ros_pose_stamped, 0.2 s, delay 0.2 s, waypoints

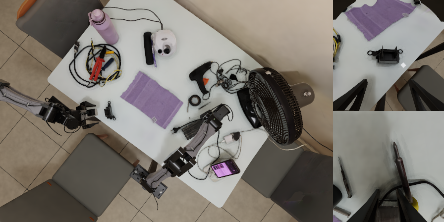R 473 -367 15, 12 -6 -99, -37 -93 1, 37. L 113 143 57, 52 -47 -71, -66 -75 1, 92. Camera 296 -205 1320, 6 4 -100, 62 -79 0
right_pose: {position: {x: 0.4734, y: -0.3672, z: 0.0153}, orientation: {x: 0.980, y: -0.187, z: 0.067, w: 0.017}}
right_gripper: {position: 0.0374}
left_pose: {position: {x: 0.1128, y: 0.1428, z: 0.0574}, orientation: {x: 0.866, y: -0.326, z: 0.352, w: 0.136}}
left_gripper: {position: 0.0920}

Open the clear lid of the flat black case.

right_pose: {position: {x: 0.4719, y: -0.3677, z: 0.0147}, orientation: {x: 0.980, y: -0.189, z: 0.061, w: 0.018}}
right_gripper: {position: 0.0405}
left_pose: {position: {x: 0.1124, y: 0.1426, z: 0.0576}, orientation: {x: 0.866, y: -0.327, z: 0.353, w: 0.136}}
